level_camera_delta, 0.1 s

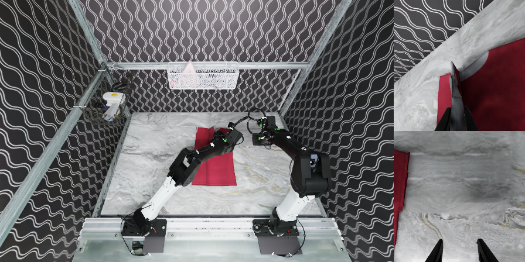R 353 798 556, 0 88 48, 100 -1 0, 38. L 119 807 617, -23 48 85, 78 61 -14, 12. Camera 895, 0 78 62, 100 0 0

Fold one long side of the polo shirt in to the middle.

R500500500500500500501 L515517499503499505522
